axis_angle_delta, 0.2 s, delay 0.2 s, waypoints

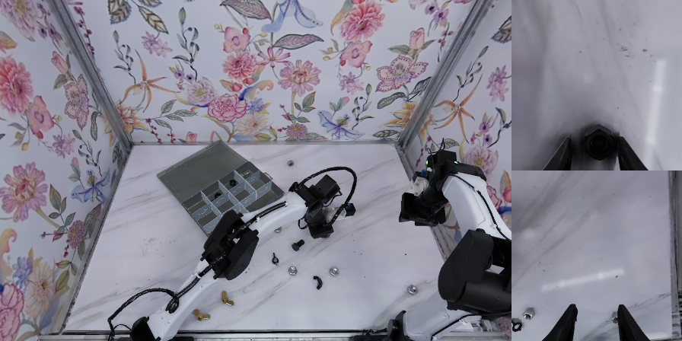R 303 -396 138, 13 0 -99, -26 -97 -3, 41. L 343 -179 15, 7 -42 -90, -99 -15 -1, 44. Camera -124 40 870, 64 0 -76, -1 -100 -1

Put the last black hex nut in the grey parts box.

right position: 0.0 0.0 0.0; rotation: 0.40 0.91 0.08 0.4; gripper: 4.0
left position: 0.1 -0.3 0.4; rotation: -0.59 -0.78 -0.19 0.7; gripper: 4.4
